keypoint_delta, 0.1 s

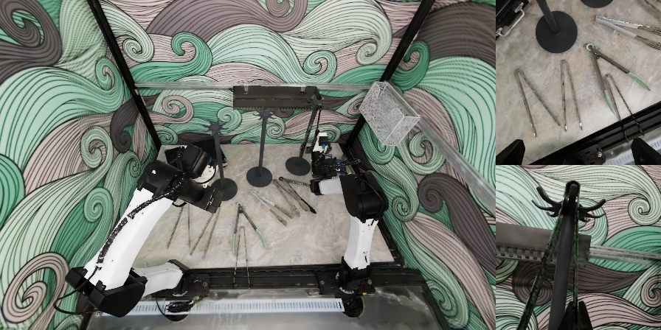R 311 568 680, 2 -48 88, 99 -12 -9, 3. L -130 567 344, 15 92 37, 92 0 -40, 94. Camera 865, 1 76 65, 100 -1 0

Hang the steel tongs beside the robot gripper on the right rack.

R500521506504514506494514507 L500500500500500500500500500
